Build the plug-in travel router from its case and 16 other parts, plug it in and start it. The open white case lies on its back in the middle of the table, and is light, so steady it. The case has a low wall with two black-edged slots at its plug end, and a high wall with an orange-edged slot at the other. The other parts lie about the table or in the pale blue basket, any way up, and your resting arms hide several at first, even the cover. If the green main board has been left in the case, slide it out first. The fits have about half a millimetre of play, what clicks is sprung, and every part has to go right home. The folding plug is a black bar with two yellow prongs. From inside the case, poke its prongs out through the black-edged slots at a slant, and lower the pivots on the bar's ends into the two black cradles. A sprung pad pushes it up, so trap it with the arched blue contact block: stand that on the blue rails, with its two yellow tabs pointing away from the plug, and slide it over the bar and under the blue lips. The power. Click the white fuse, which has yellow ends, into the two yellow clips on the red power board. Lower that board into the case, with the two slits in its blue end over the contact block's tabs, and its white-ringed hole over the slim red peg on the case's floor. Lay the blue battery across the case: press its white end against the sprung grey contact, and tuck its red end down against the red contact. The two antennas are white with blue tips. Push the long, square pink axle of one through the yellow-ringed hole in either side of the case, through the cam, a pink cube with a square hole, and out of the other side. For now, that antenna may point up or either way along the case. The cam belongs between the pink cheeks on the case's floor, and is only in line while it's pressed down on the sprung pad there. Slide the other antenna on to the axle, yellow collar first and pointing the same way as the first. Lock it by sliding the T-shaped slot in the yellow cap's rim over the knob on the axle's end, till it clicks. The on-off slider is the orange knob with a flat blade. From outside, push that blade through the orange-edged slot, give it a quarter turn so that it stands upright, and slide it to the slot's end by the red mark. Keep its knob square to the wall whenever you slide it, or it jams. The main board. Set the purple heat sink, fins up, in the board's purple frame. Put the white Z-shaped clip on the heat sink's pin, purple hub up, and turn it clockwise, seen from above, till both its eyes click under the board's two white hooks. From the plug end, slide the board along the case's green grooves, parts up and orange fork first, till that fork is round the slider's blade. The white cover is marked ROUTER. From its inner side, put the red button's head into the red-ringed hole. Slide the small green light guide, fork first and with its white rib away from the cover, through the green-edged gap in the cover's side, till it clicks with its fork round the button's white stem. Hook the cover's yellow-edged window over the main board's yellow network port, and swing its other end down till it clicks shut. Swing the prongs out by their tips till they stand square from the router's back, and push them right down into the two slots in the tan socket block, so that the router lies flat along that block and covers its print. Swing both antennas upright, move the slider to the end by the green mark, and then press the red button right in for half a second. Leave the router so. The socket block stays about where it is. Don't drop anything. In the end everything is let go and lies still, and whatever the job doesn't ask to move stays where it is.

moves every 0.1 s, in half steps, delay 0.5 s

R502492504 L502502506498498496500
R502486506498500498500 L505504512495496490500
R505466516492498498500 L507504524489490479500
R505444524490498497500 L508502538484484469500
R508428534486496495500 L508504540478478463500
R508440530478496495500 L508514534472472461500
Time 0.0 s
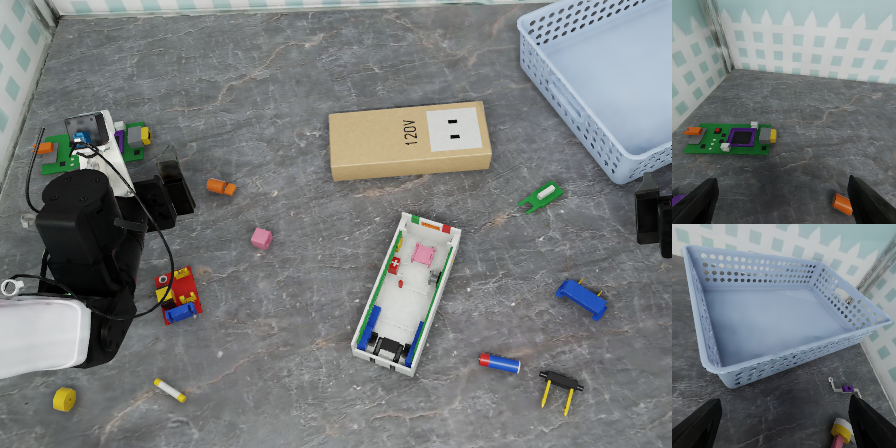C561 R581654344515537591596471496093 L424651353485534593599500516093

R509462522466494494500 L505522522468468460500
R509474516460492494500 L505524514466466460500
R511474511456490494500 L502520504466464462500
R511474509454490494500 L500516498466462464500
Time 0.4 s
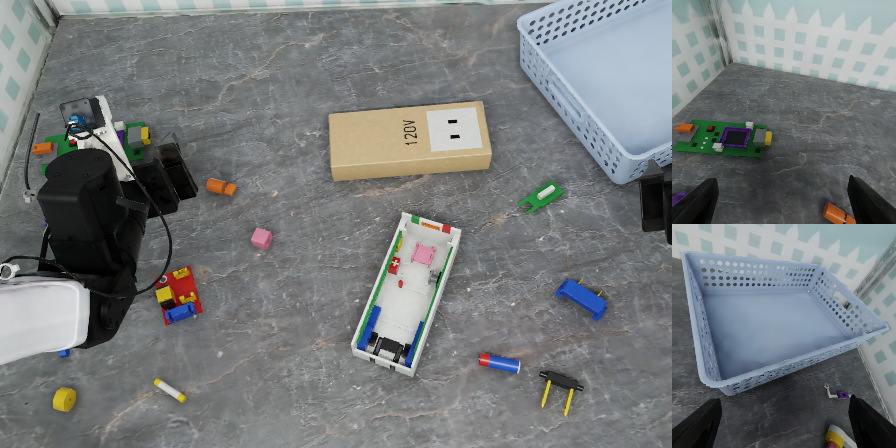C561 R582648347515538591595470497093 L425650357485538591598491520093

R510482503450488495500 L499510490466458466500
R510494493446488497500 L499506486466456468500
R509500481444488499500 L499500476466454470500
R509496474446486499500 L496496470467452474500
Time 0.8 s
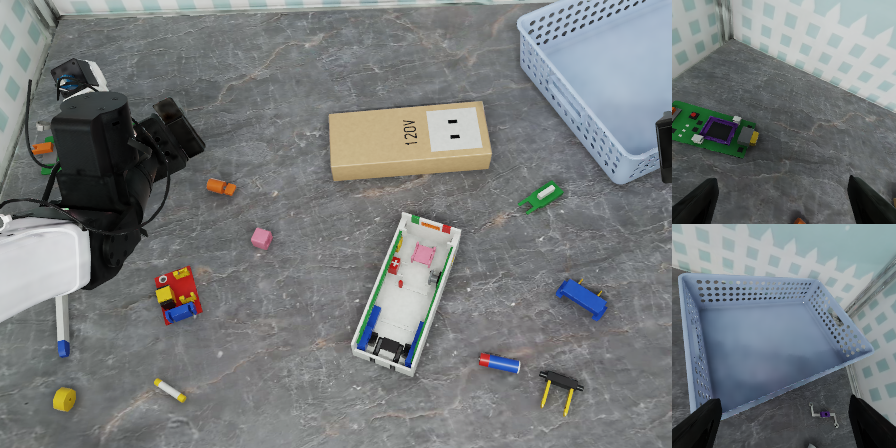C561 R584637353515546588594467501093 L427648364483551585591475533093

R508492464446486501500 L492490460467450476500
R508488456446486503500 L490486454467448480500
R505488444444484505500 L487480445469446482500
R501488436444484507500 L487476437469444486500
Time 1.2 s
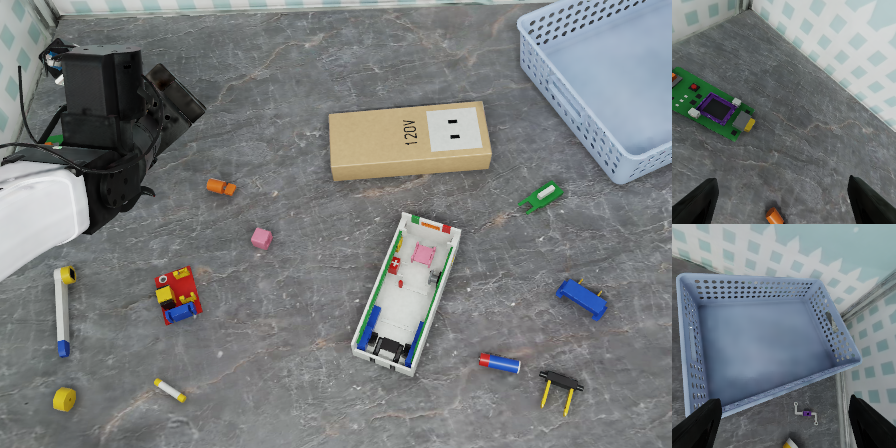C561 R586627358513559579593465511093 L428645365480563575578464551093

R498490420442484509500 L484472429469444488500
R495492410443484511500 L480466423470442492500
R490498396443484513500 L476462417470444496500
R488506390445484515500 L475464415472448499500
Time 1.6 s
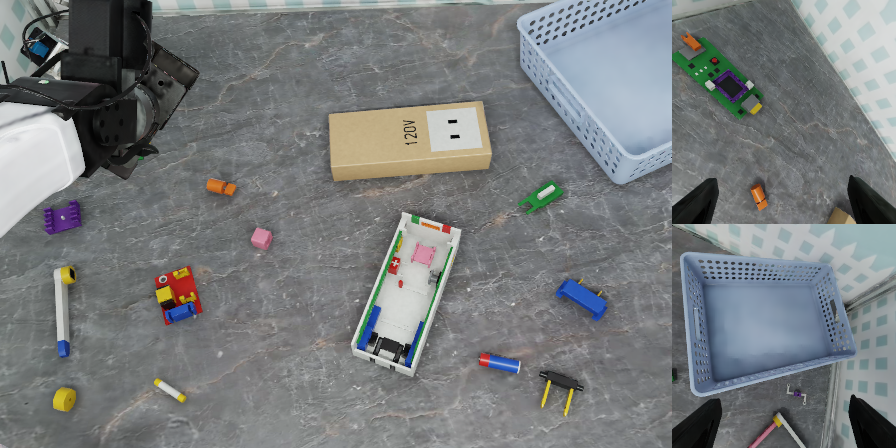C561 R589621358510574567592467522093 L429639364476574563559460570093

R485512399451486515500 L476474421474456503500
R483520411457488514500 L476482429476462505500
R484522425465490514500 L477488439478470507500
R484522435469490514500 L477488449482474509500
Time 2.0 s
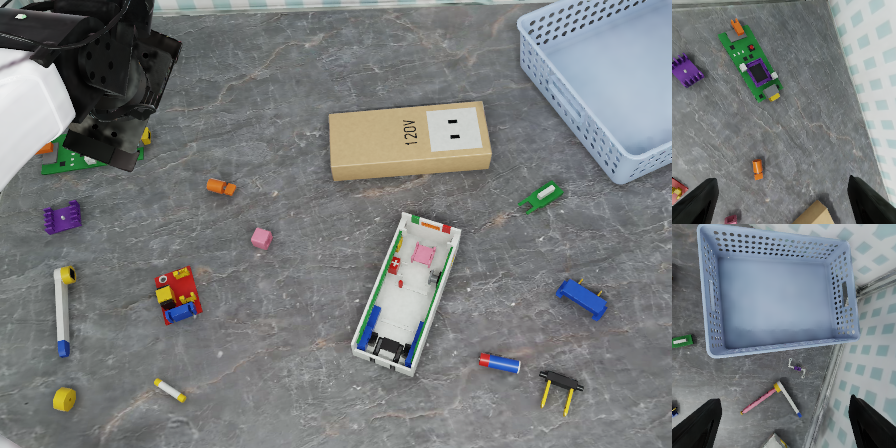C561 R590614351505585552591474533093 L429631358471582549536461585093

R487518447475492511500 L480488457484480509500
R487516453478494509500 L482488463486484509500
R488516457480494509500 L484490467488486509500
R490514462482496509500 L487492473489488511500
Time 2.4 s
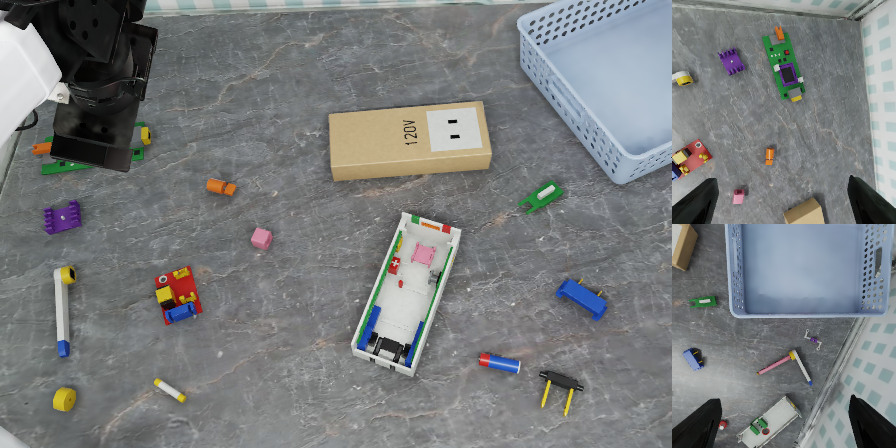C561 R590614340499594535590485542093 L428625350466586537517467593093

R490516462484498509500 L487492475489490511500
R488516463484498509500 L487492477491492511500
R488516463484498509500 L485494477491492511500
R490508466488498509500 L487496481491494511500
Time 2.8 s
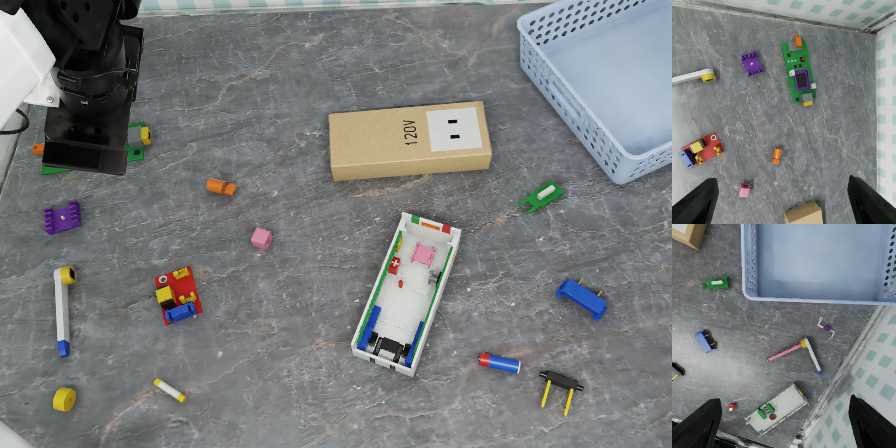C561 R589615335496596528589491546093 L427622346464588531508469595093

R490502470490498507500 L487494485492496508500
R491500472492498506500 L487496487492498508500
R489498473492498506500 L487498487492498508500
R489498473492498506500 L487498487492498508500
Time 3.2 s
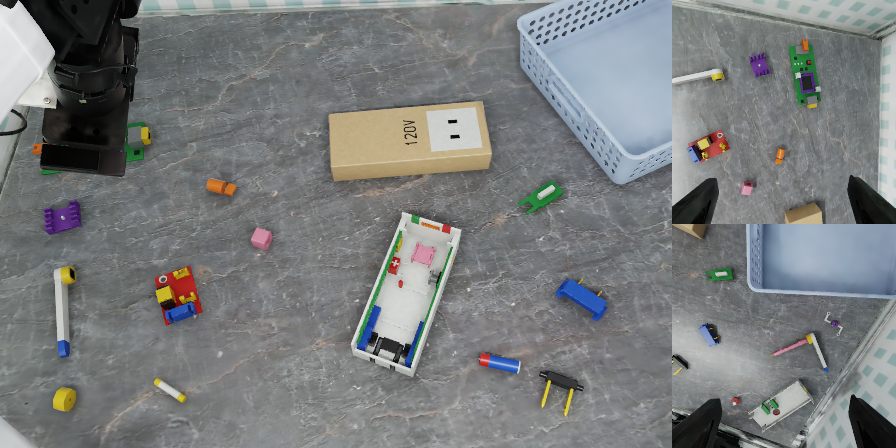C561 R589618333494597524588494547093 L427621344462588529505471596093

R491498474492498506500 L489498491494498508500
R493496476494498504500 L492500492496498506500
R495496482 L496500496
R495496488
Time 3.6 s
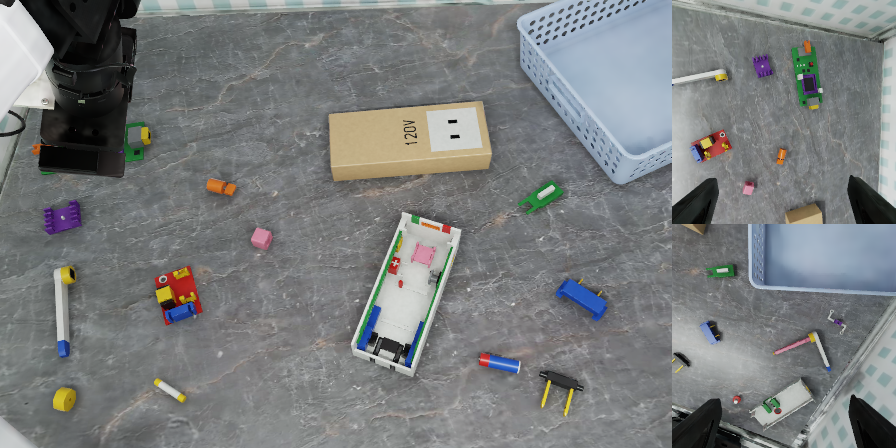C561 R589619333493597523588495547093 L427621344462588528504472596093

R498498496
hold
hold
R500502504
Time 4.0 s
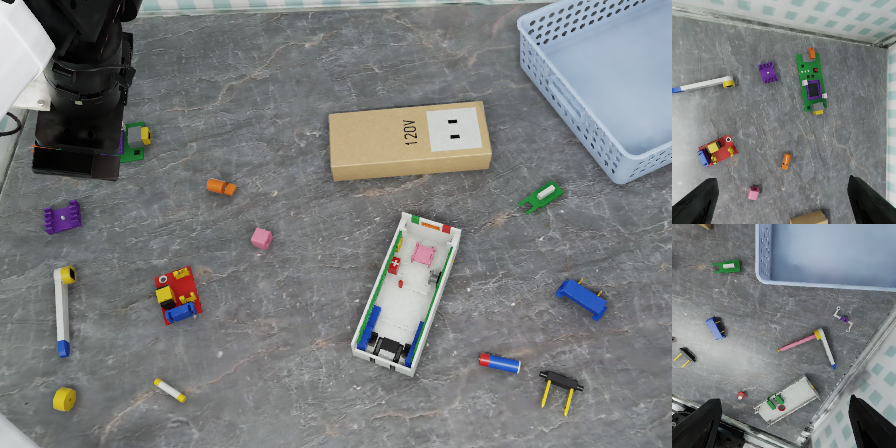C561 R588619330491598520588498548093 L425621342459587525504474597093

R500502504
R500502504
R500502504
R500502504
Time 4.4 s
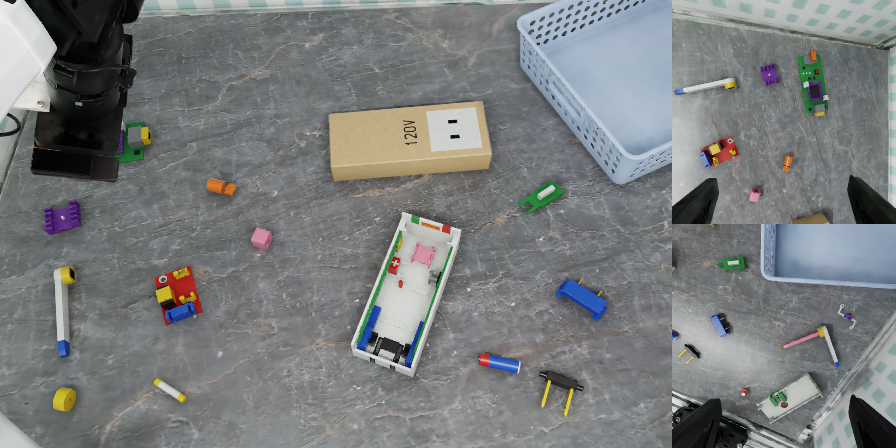C561 R588618329491598520588499548093 L425621342458587524504475597093

R500502504
hold
R484510503498496500460
R468520502498492498460
R448536495496486496460
R433542490496482494476
R433538488498482494486
R437534487502482492500
R441536483501484490500
R443538479501482490500
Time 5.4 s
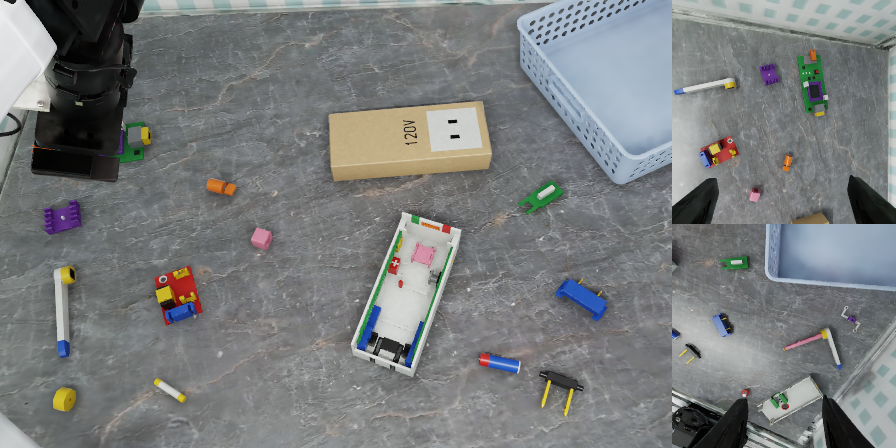C561 R585621329490598518586500551049 L425621342458587524504475597093

R461524488504490492500
R465526484506490492500
R463530480505488490500
R450540467501484490500
